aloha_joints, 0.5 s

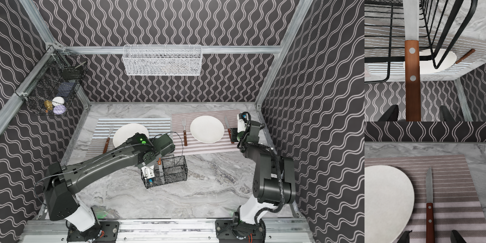R joints -10 95 47 14 -13 -7, 449 -355 105, 84 6 -54, 6 -100 -2, 41. L joints -56 95 85 -74 -36 110, 265 104 184, 52 30 -80, -34 93 13, 43. Camera -116 -58 888, 62 -1 -78, -1 -100 0
[-0.970, 1.661, 1.479, -1.293, -0.632, 1.922, 0.48, -0.180, 1.665, 0.826, 0.253, -0.231, -0.117, 0.46]

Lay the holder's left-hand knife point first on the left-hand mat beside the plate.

[-0.958, 1.648, 1.451, -1.237, -0.617, 1.941, 0.47, -0.181, 1.632, 0.843, 0.265, -0.229, -0.123, 0.46]
